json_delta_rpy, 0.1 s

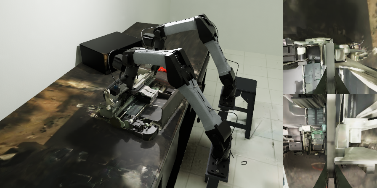R 425 -205 90, 6 35 -94, 99 -13 2, 13. L 475 132 87, 20 37 -91, 98 -16 15, 12. Camera 57 946 736, 30 -78 -55, -93 -36 0

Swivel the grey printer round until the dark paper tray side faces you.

{"right": {"position": {"x": 6.3, "y": 1.0, "z": 0.5}, "rotation": {"roll": -0.2, "pitch": -0.3, "yaw": 1.1}, "grip": 0.00}, "left": {"position": {"x": -0.3, "y": 0.4, "z": 0.0}, "rotation": {"roll": -0.1, "pitch": -0.3, "yaw": 1.0}, "grip": 0.00}}
